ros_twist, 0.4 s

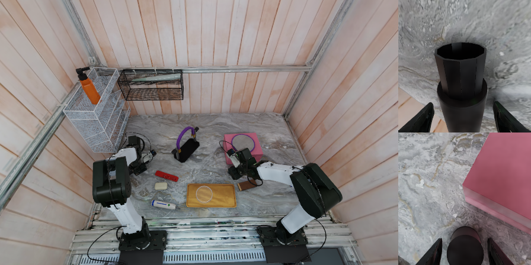R 319 -136 27, 43 26 -86, 50 -86 -1, 54. L 357 405 26, 22 28 -93, -75 -56 -34, 72. Camera -115 59 895, 63 -1 -78, -3 -100 -1

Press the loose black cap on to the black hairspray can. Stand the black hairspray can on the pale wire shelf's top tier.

right_twist: {linear: {x: 0.001, y: 0.000, z: 0.000}, angular: {x: 0.00, y: 0.00, z: 0.00}}
right_gripper: {position: 0.054}
left_twist: {linear: {x: 0.000, y: 0.000, z: 0.000}, angular: {x: 0.00, y: 0.00, z: 0.00}}
left_gripper: {position: 0.072}
